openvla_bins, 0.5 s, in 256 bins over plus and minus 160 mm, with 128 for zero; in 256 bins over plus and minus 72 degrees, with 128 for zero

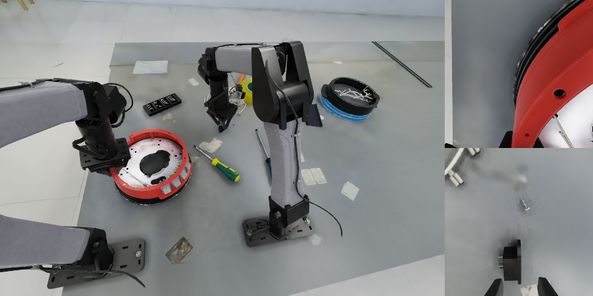R 0 -90 696, 6 62 78, 72 51 -47, 32. L -301 63 518, -21 63 74, 86 -24 45, 13. Camera 555, 9 -57 -81

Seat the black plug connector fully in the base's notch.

129 135 136 128 128 128 88 128 128 128 128 128 129 116
